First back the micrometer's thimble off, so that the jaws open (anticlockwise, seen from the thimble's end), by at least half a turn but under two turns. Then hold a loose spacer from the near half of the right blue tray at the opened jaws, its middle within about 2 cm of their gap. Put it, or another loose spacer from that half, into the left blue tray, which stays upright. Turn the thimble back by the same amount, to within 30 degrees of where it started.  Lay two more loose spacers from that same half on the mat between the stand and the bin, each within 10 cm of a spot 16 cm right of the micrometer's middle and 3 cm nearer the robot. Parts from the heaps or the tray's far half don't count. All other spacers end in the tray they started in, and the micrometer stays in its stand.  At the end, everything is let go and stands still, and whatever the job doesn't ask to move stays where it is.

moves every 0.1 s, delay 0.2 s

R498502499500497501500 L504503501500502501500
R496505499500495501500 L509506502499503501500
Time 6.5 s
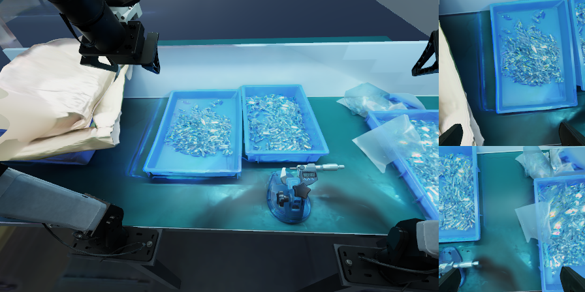C550 R606560342504587549600501490093 L456559357508588547599499485093

R491514498499487504495 L516512504498505502494
R486521497498481507495 L522515507498507503494
R479527497499471510491 L536526510497512506488
R473531497501464512493 L546534512496516507491
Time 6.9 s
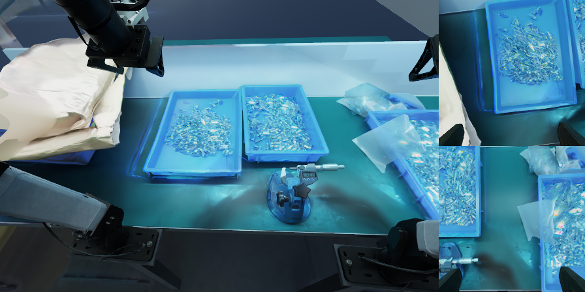C550 R605563342499589546600503496089 L460562357509589545598500481089

R470534497501460513491 L554541513495519509486
R468534498502458514493 L555543514494521510490
R468535498502457514491 L556543514495522510486
R468535496502457515493 L557542514495523510490
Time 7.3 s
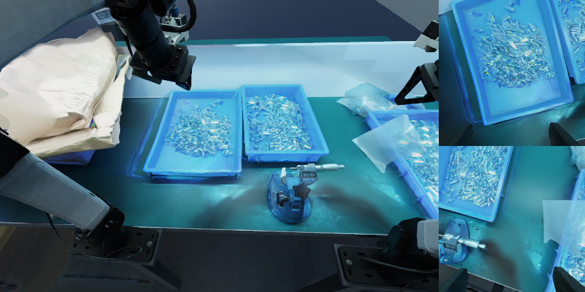C550 R599575339476590537595514527078 L476574361511592538593504464072

R469535495502457516491 L558540514496523509486
R469534495502457516493 L561535517497524508490
R470534495503458516492 L563532518498524507486
R469533494503459515495 L565532518498525506490
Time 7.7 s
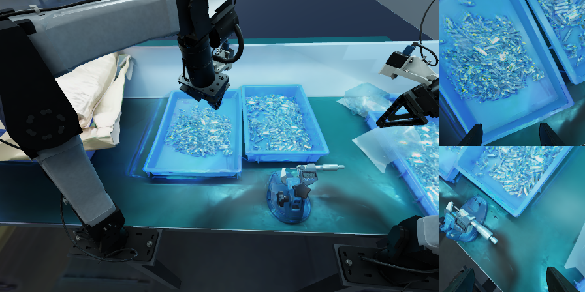C550 R591588338451586518574529561066 L494591364506596526581510442053

R469533491503461515495 L565534517497525506486
R470533489502463515500 L564535515496526506490
R471533487500465514500 L556538511495523506489
R472533485499467514500 L551540509495521505493
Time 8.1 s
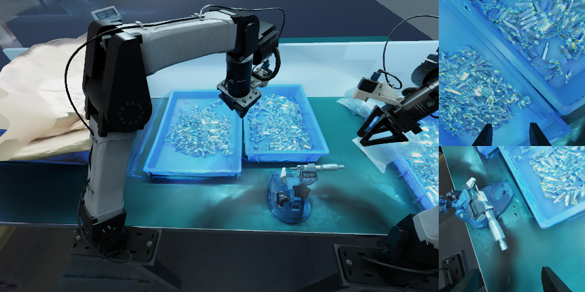C550 R583601336438578492539539584058 L515605370503598520564514424035

R475527485494475511500 L536539503496515503495
R479522485490483508500 L526539500497510501500
R484515488488491505494 L516536496497506501500
R488510489487495503494 L514535496497504500500
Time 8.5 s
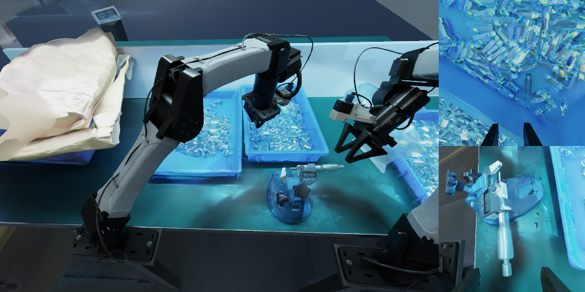C550 R575612332435569468506546588057 L528621373497599514548513413025

R490508491486498501494 L509526495498503500500
R490507493486499500500 L505517493497502500500
R490506494486500499500 L503509494498502500500
R491506496487500499500 L505505496
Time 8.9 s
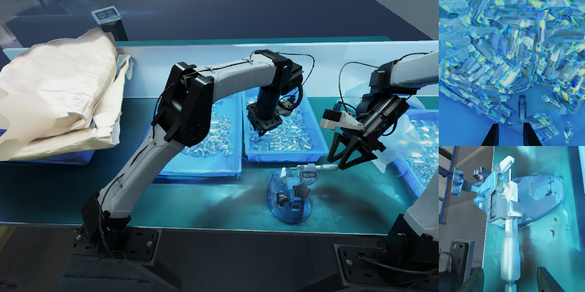C550 R571616329436562455499558582050 L531629373497599513545513412025

R493503499491501499500 L504505496498502499494
R496501502495501499500 L505504496498502499494
R497498503 L504504497
R497498503 L503503498
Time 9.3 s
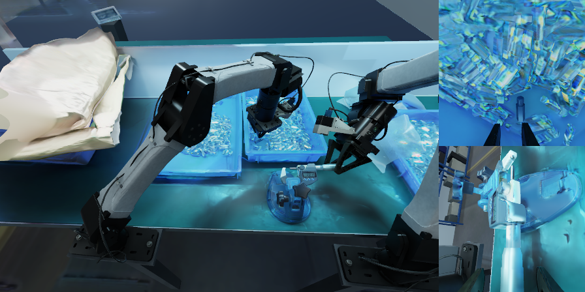C550 R569618326436557448499567574049 L531630372497599512545512411021

R497498503 L502502499
R497498503
R497499502 L502498501
R498500501 L502498501
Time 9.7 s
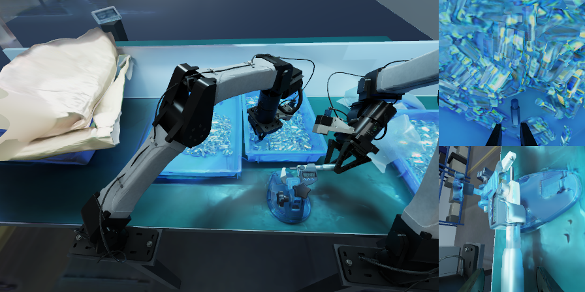C550 R569617327436556447499568573049 L531632371497599511544511411020

L502498502
L501498501
L500498501
hold
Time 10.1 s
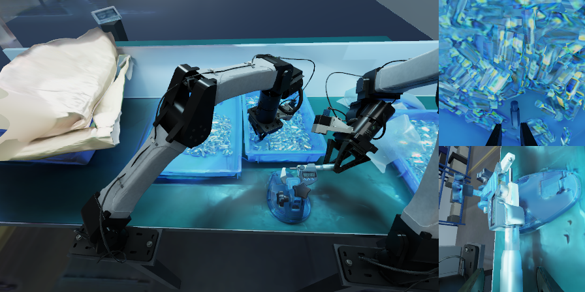C550 R569618327437556447500569573049 L532632371498599511543511411020

hold
hold
hold
hold
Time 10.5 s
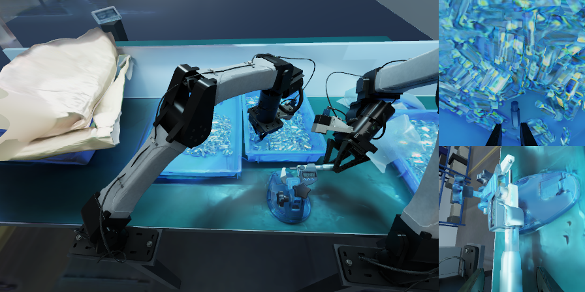C550 R569617327436556447500568573049 L532631371498599511544511411020

R500501500499499500487
R500502499498499500487
R500502499499499500472
R501501499499500500478
R501501499500500500489
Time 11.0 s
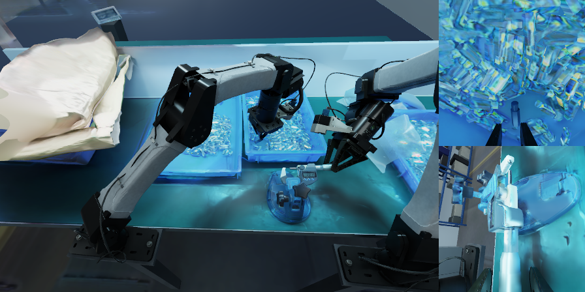C550 R568618327436555446499569572031 L532631371498599511544511411020

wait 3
R501500499507500500506
R501499498513500500500
R500498496523500501500
R500498496531500501500
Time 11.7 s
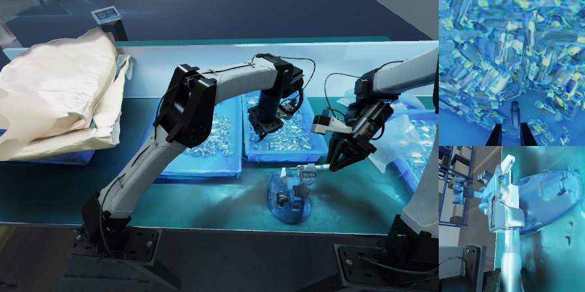C550 R568618327436556447500569573019 L532631371498599511544511411020

R499498495537500502500
R499499495540499502500
R498499494543499502500
R498500494546499503500
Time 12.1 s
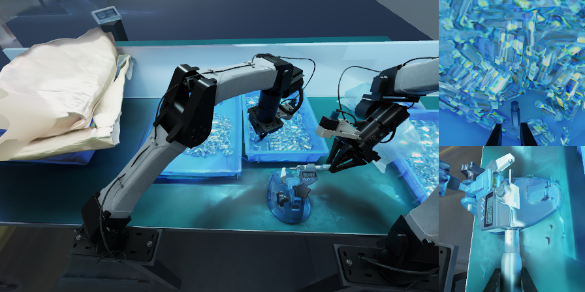C550 R568618327437572472500537593019 L532631371498599511544511411020

R498500494547499503500
R498501495547499503500
R498501495545498503500
R497501495544498503500
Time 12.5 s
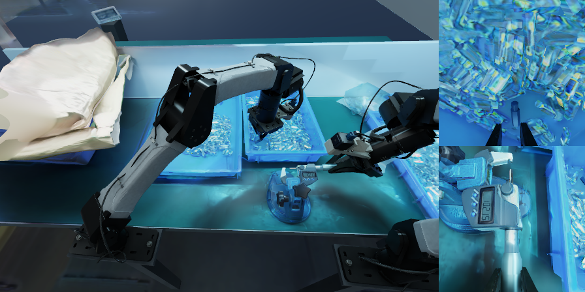C550 R568618329437576515500480598019 L532631371498599511544511411020

R497502496540498502500
R498502495536499502500
R498502496529499502500
R498502496525499502500
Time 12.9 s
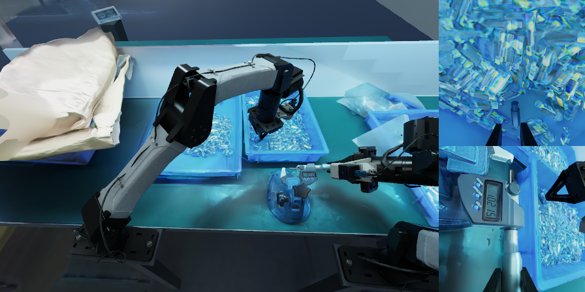C550 R568618330437557552499432574019 L532631371498599511544511411020

R499500498516499501500
R500499498508500501500
R500499498503500501516
R500500498503500501516
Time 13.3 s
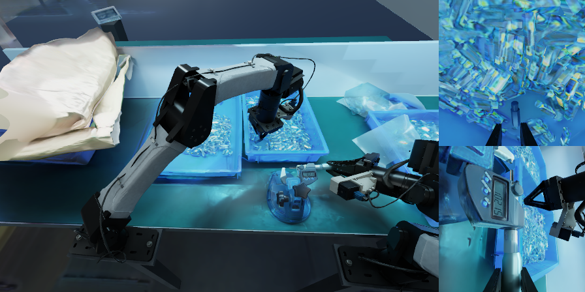C550 R568617330436541565498415552019 L532631371498599511544511411020

R500500498502500501509
R500502497
R501502497
R501502498
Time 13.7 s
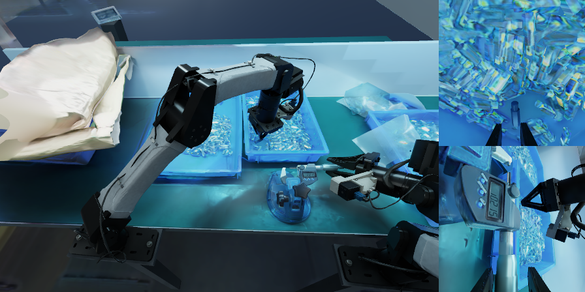C550 R568616330436540565498414550034 L532631371498599511544511411020

R501500501494500499507
R502498504486500498507
R503495507475500497500
R505492512470500495500
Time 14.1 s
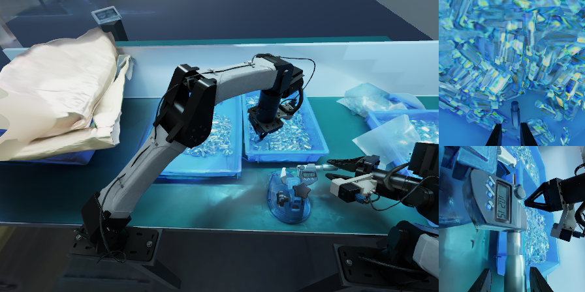C550 R568618328435542563501417556038 L532631371498599511544511411020

R505496512462500494500
R506499511457500493500
R506501510452500493500
R506503508448500493500
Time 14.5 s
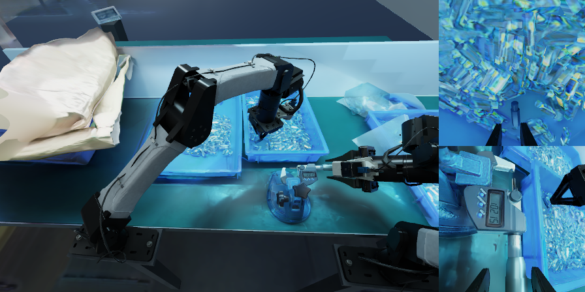C550 R567617328433563538501449586040 L532631371498599511544511411020

R505503507448499493500
R505504506449499493500
R504503504453499493500
R503503502456498494500
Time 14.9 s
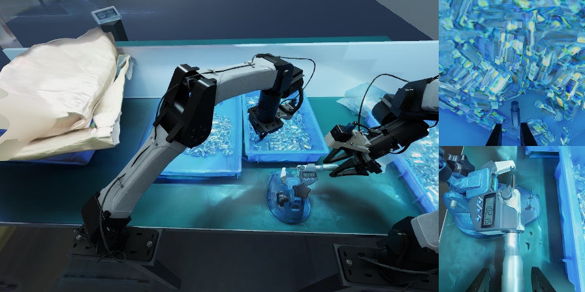C550 R568618328432573490499513599040 L532631371498599511544511411020

R503502501464498494500
R502502501470497495500
R502500500482497496500
R501501501491496496500
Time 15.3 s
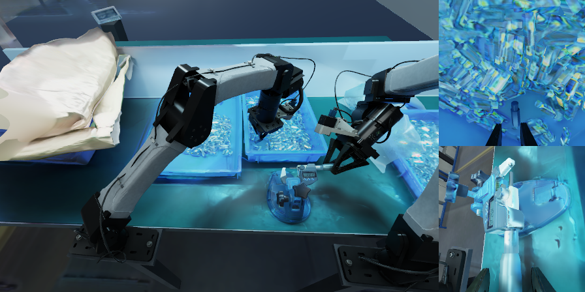C550 R568618327433559455499560580040 L532631371498599511544511411020

R501500500497496497474
R501500501498496497474
R501501500498496497488
R501501501498496497500
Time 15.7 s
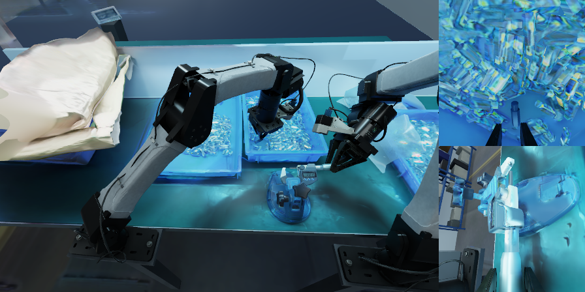C550 R568618327433554449500569573023 L532631371498599511544511411020

R501501501499496498500
R501501500499497498500
R501500499507498499506
R501499498513498499500
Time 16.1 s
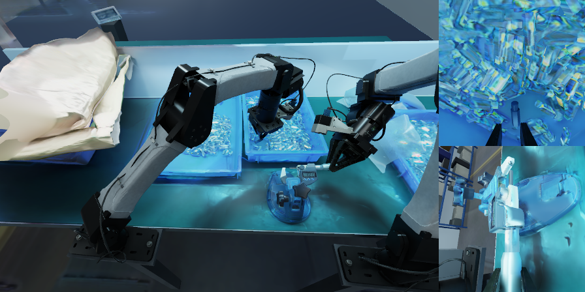C550 R568618327435554447500570572019 L532631371498599511544511411020

R500499497524499500500
R500498496532499500500
R500498496538499501500
R499498495541499503500
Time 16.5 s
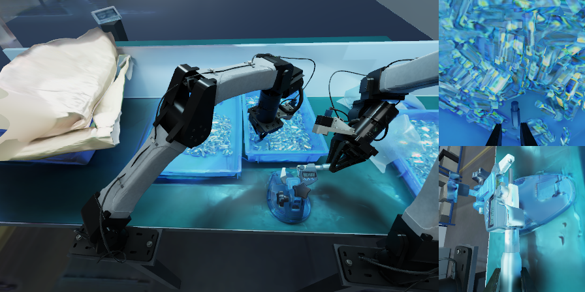C550 R568618327436563455500558581019 L532631371498599511544511411020

R498499495545499504500
R498499495547499505500
R497500495548499505500
R497500495549498505500
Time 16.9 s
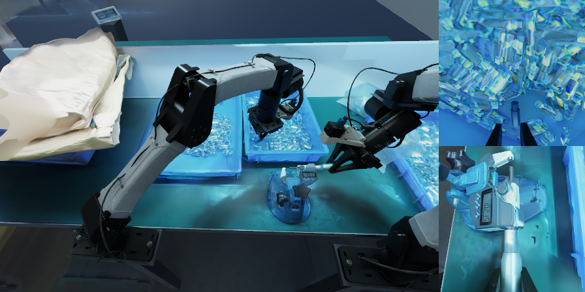C550 R568618328438578491500511599019 L532631371498599511544511411020

R497500495547498504500
R497501495545498504500
R497501495541498503500
R497501495537498503500
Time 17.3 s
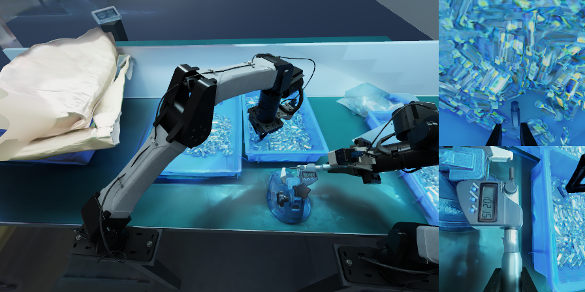C550 R568618329438570536500454589019 L532631371498599511544511411020

R497501496530498503500
R498501496526498503500
R499499497517498502500
R499498498510498501500
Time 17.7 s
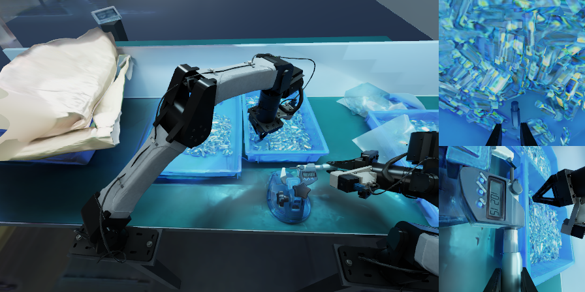C550 R568617330437548562499420560019 L532631371498599511544511411020

R499499498505499501500
R499499498504499501500
R499499497504499501500
R499499497503499501500
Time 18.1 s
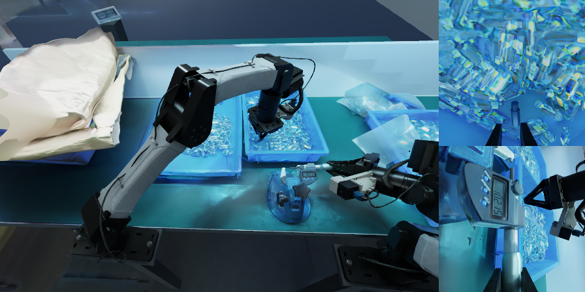C550 R568617330437542565499415553019 L532631371498599511544511411020

R499499497503499501500
R499499497503499501500
R499500497503499501500
R499500498
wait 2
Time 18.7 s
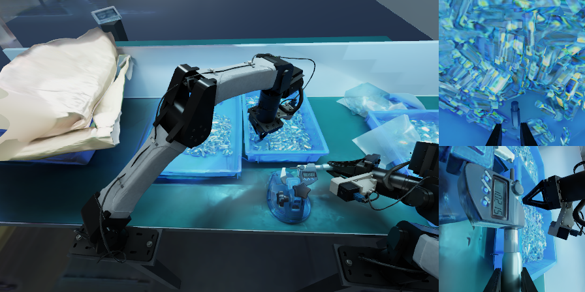C550 R568617330437540566499414551019 L532631371498599511544511411020

hold
L502501499
L503502498
L503502498
L502503498
L502503497
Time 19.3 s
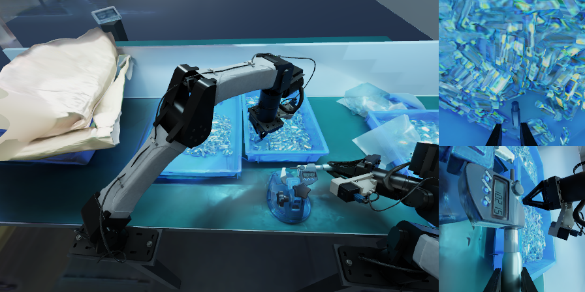C550 R568617330437539567499414550019 L532631372498599511544511411020

L502503497
L502503498
L502503497
L502503498
L501504498
L500504499
L499503499
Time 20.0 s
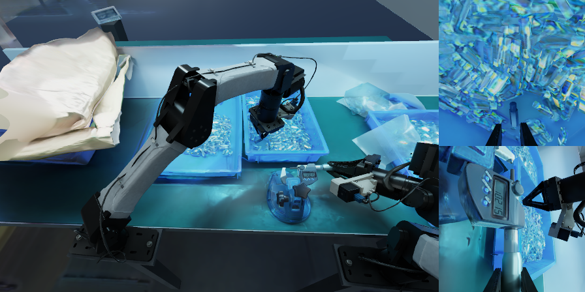C550 R568617330437539567499414550019 L533631371499599512543511410020

L499502499
L499502500
hold
hold
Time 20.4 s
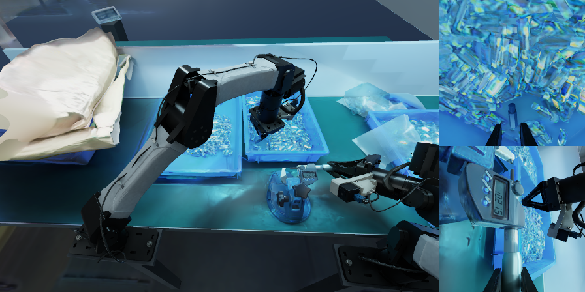C550 R568617330437539567499413550019 L533631371498599511543511410020

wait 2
L500501500
L500503500500500501500
L498507499
L499511499499500502500
L497513497498500503500
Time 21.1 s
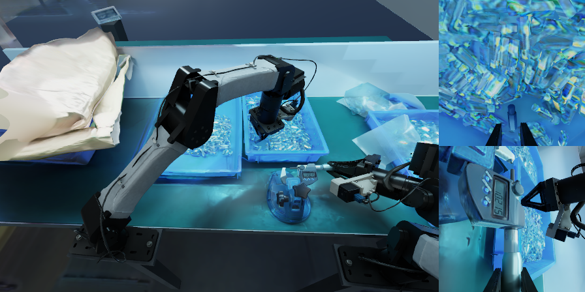C550 R568617330437539567499413550019 L533632371498599511543511411020

L497516497498500503500
L498512498
L498507498499500502500
L498505498
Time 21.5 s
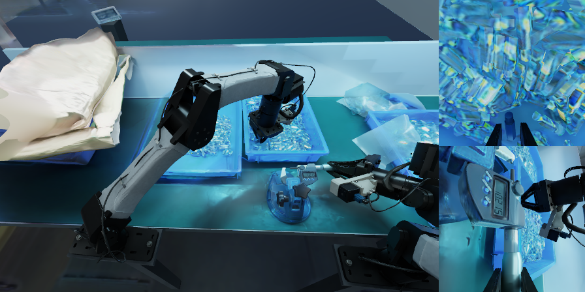C550 R568617330436539567499413550019 L532636370496599509543510410020

L499505499
L500503500
L500502500
L500502500
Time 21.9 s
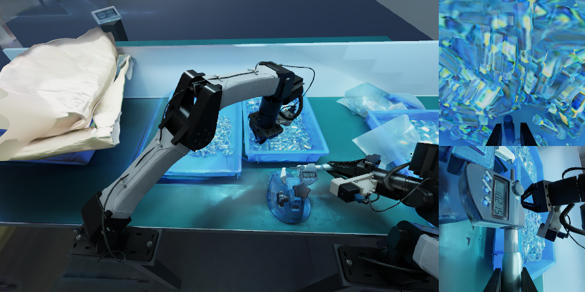C550 R568617330436539567499413550019 L532637370495599509543510410019

L500502500
L500502500
L500502500
L500502500
L499502500
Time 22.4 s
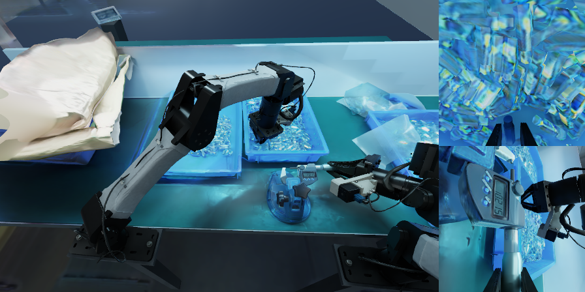C550 R568617330436539567499413550019 L532637370495599509543510410019

L499502499
L499502499
L498502499
L498502499499500501481
L499502499499500500481
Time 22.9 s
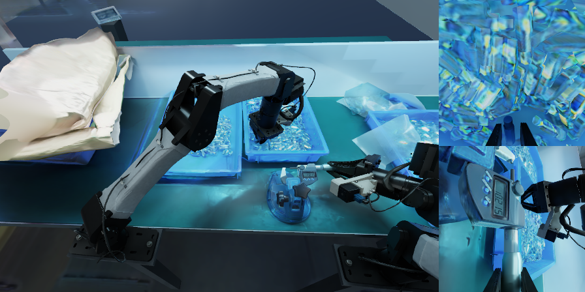C550 R568617330436539567499413550019 L532637370495599509543510410019

L499502500500500500492
L499502500499500500492
L498502499499500501492
L499496500500500500492
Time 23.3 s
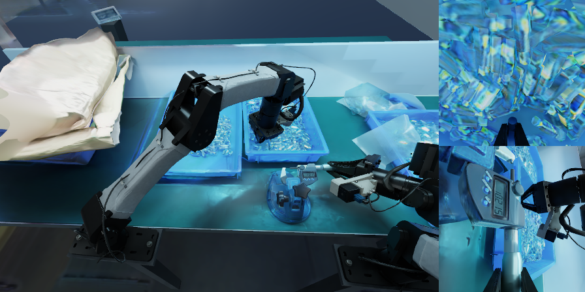C550 R568617330436539567499413550019 L532637370495599509543510410009

L501491502501500498492
L503480503503500496492
L504470504504500494492
L505454505506500492492
L507438506508500489492
L510409499511494484492
L511385490513489480492
L513403471509477481492
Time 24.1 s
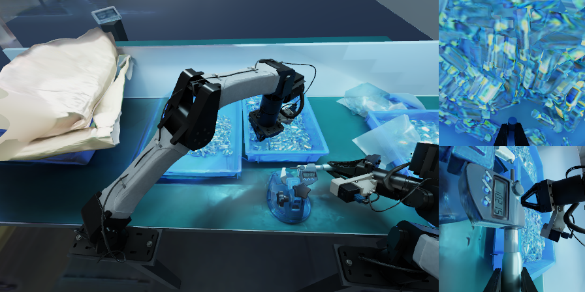C550 R568617330436539567499413550018 L533632371497599511544511411009

L514433455504468483492
L512465445498461488492
L511480445496456489492
L511479448496453489492
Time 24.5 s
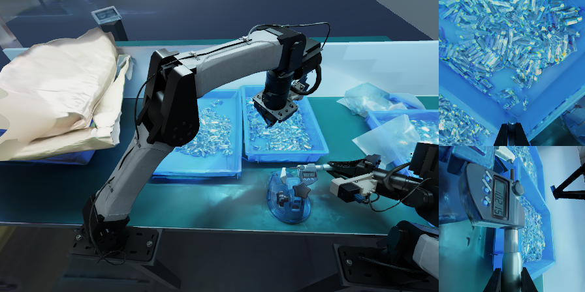C550 R568617330436539567499413550018 L537610360507598517562509422009

L510471450498452487492
L510467453499453487492
L508469454499454488492
L506481467500463492492
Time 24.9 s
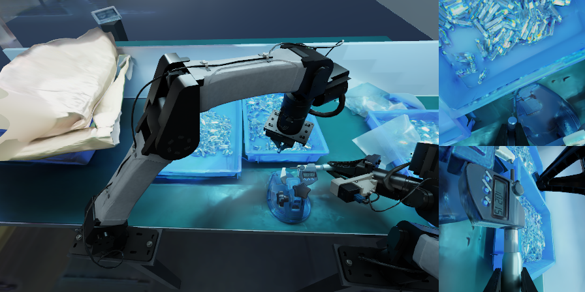C550 R568617330436539567499413550018 L541613341504599513588503452009

L502493480500472496492
L499500493501482499492
L497508500501489502492
L496507503501494503492
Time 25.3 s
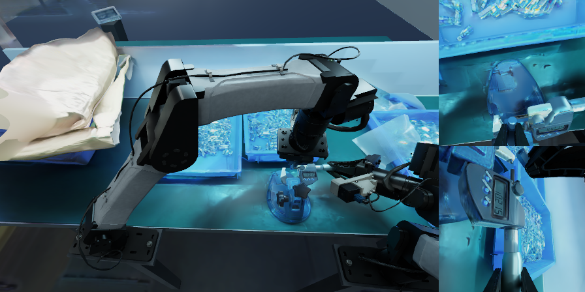C550 R568617330436539567499413550018 L544612329504599513598499482009

L496504503501497502492
L498497503
L498495503
L498495503
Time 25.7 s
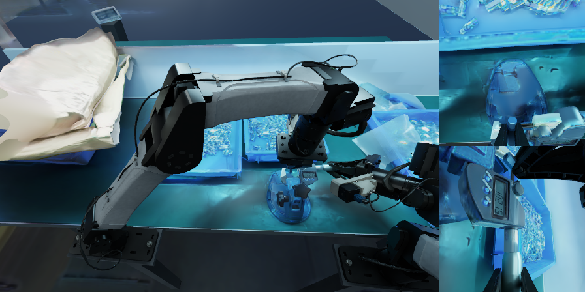C550 R568617330436539567499413550019 L543615328500599512599501489009

L498495503
L498495503
L498495503
L499495503
L498495502
L499495502
L500495501
L501495501
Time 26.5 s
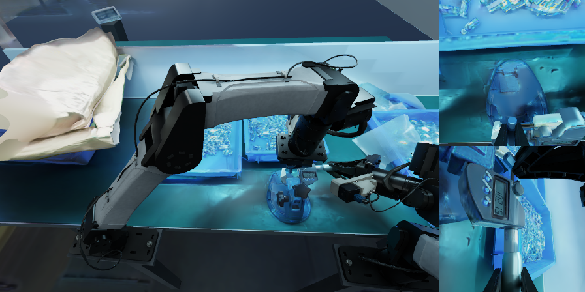C550 R568617330436539567499413550019 L543615329500599513599502489009

L501495501
L501495500
L501495500
L501496499
L501496499
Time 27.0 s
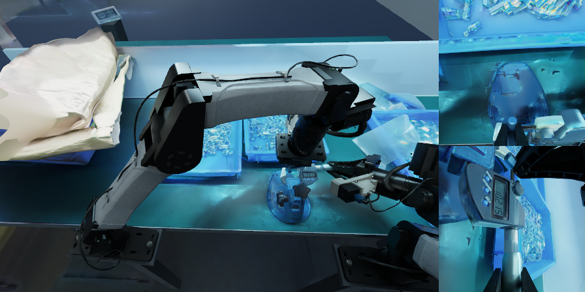C550 R568617330436539567499413550019 L543615329499599514599502489009

L502496498
L502497498
L501498498
L501499499
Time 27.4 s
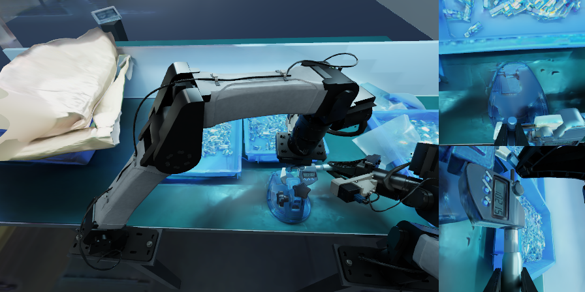C550 R568617330436539567499413550018 L543615329500599515599502489009

L501499498
L501500498
hold
hold
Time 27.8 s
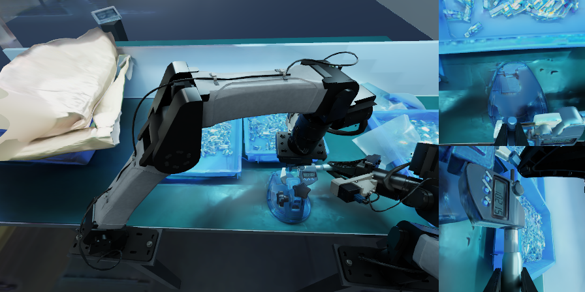C550 R568617330436539567499413550018 L543614329500599515599502489009

hold
hold
hold
L498457500503500490492
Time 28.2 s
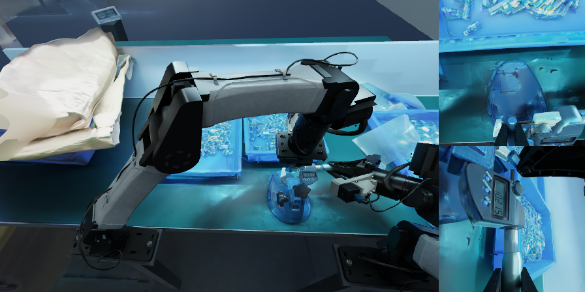C550 R568617330436539567499413550018 L543614329500599514599501489009

L496415500507500479492
L474430508507501480492
L451468517505501488492
L432519526502502501492
L426546530500503508492
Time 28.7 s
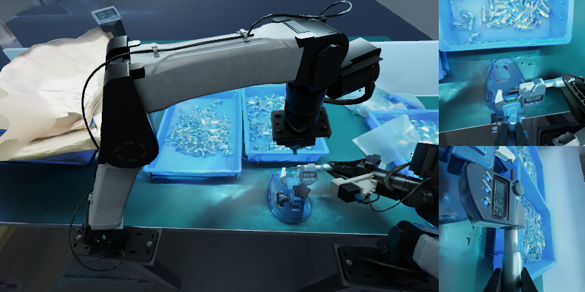C550 R568617330436539567499413550018 L539593329521596520598481489009

L426546527499505508492
L427535526500507505492
L429535526499508505492
L429542524496509507492
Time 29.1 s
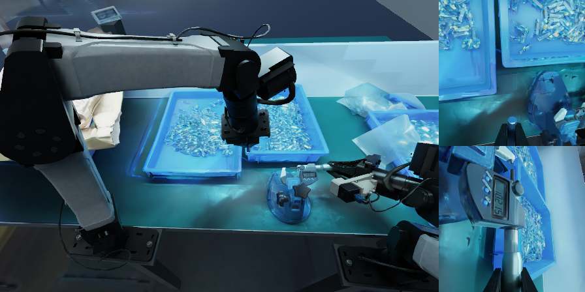C550 R568617330436539567499413550018 L513603339517596520598485491009

L441547519493509508492
L454547514492509508492
L474545508491508507492
L485549504489507509492
